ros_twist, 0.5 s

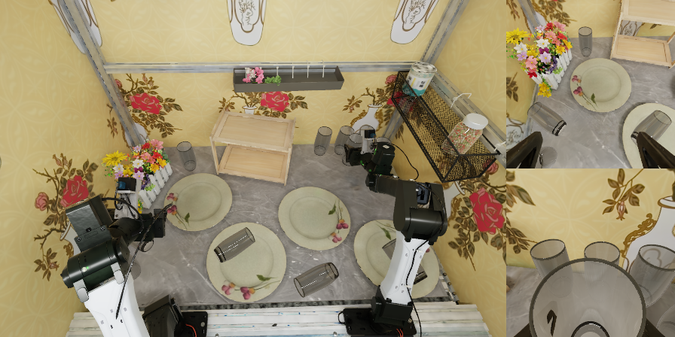R 598 -354 145, 96 16 -23, 15 -99 -3, 64. L 205 336 321, 79 -3 -61, -4 -100 1, 91. Camera -125 61 887, 64 0 -77, -2 -100 -1

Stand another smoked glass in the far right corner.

right_twist: {linear: {x: 0.041, y: -0.048, z: -0.045}, angular: {x: -0.02, y: -0.04, z: -0.15}}
right_gripper: {position: 0.023}
left_twist: {linear: {x: 0.000, y: 0.000, z: 0.000}, angular: {x: 0.00, y: 0.00, z: 0.00}}
left_gripper: {position: 0.091}
